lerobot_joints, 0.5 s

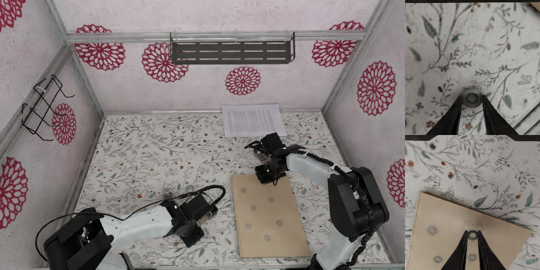R joints 18 102 66 -39 -4 -1, 346 -180 43, 22 13 -97, 34 -94 -5, 18. L joints -55 82 38 -33 1 0, 147 92 18, 14 -20 -97, -82 -57 0, 36. Camera -123 56 882, 64 0 -77, -1 -100 -1
{"right_j1.pos": 17.6, "right_j2.pos": 101.8, "right_j3.pos": 65.7, "right_j4.pos": -39.5, "right_j5.pos": -3.8, "right_j6.pos": -0.9, "right_grip.pos": 19, "left_j1.pos": -54.9, "left_j2.pos": 82.2, "left_j3.pos": 38.4, "left_j4.pos": -32.6, "left_j5.pos": 0.6, "left_j6.pos": 0.1, "left_grip.pos": 38}

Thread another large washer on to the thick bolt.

{"right_j1.pos": -8.0, "right_j2.pos": 92.1, "right_j3.pos": 66.1, "right_j4.pos": -46.9, "right_j5.pos": -1.9, "right_j6.pos": -0.7, "right_grip.pos": 13, "left_j1.pos": -31.6, "left_j2.pos": 75.3, "left_j3.pos": 53.6, "left_j4.pos": -47.2, "left_j5.pos": 0.4, "left_j6.pos": 0.6, "left_grip.pos": 31}
